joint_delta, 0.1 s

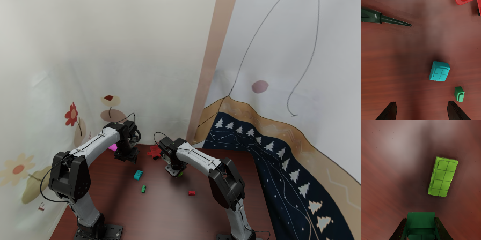R joints 47 120 99 -67 1 -3, 278 -13 75, 2 1 -100, 77 -64 1, 30. L joints -12 102 83 -73 1 -4, 309 241 112, -4 -1 -100, -14 -99 1, 59. Camera -94 -54 865, 69 5 -72, 7 -100 1

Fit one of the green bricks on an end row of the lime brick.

R487529505499495562487 L471475490500492541499
